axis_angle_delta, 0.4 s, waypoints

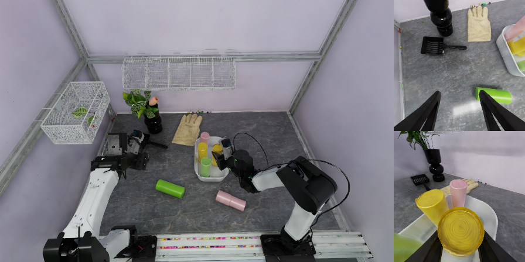R 381 -55 113, 81 52 -28, 54 -84 0, 44. L 305 288 184, 60 -13 -79, -24 -97 -3, 67. Camera -124 51 872, 64 -1 -77, -1 -100 0

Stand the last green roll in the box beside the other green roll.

right position: 0.0 0.0 -0.1; rotation: 0.50 -0.71 0.49 1.6; gripper: 6.3
left position: 0.0 0.0 0.0; gripper: 6.9
